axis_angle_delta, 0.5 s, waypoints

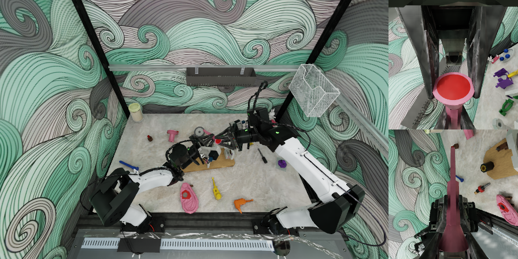R 277 -35 312, 18 86 -48, -28 -43 -86, 33. L 310 -10 289, 64 -75 16, -28 -42 -86, 15. Camera -132 66 861, 65 1 -76, 1 -100 0

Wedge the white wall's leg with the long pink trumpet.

right position: -0.2 0.0 0.0; rotation: 0.23 0.59 0.77 0.5; gripper: 0.0
left position: 0.1 0.0 0.0; rotation: 0.68 0.73 0.03 0.4; gripper: 3.7
